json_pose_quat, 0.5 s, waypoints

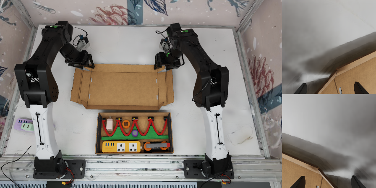R 470 -125 28, -1 34 -94, 16 -93 -34, 64. L 470 242 33, -2 -36 -93, -22 -91 35, 64. Camera -12 -4 847, 38 -2 -92, 0 -100 2
{"right": {"position": [0.470, -0.125, 0.028], "rotation": [0.172, -0.982, -0.081, -0.010], "gripper": 0.064}, "left": {"position": [0.470, 0.242, 0.033], "rotation": [0.181, 0.977, -0.108, 0.012], "gripper": 0.064}}

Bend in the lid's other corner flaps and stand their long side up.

{"right": {"position": [0.467, -0.119, 0.036], "rotation": [0.179, -0.979, -0.098, -0.015], "gripper": 0.034}, "left": {"position": [0.469, 0.236, 0.035], "rotation": [0.185, 0.977, -0.107, 0.014], "gripper": 0.034}}
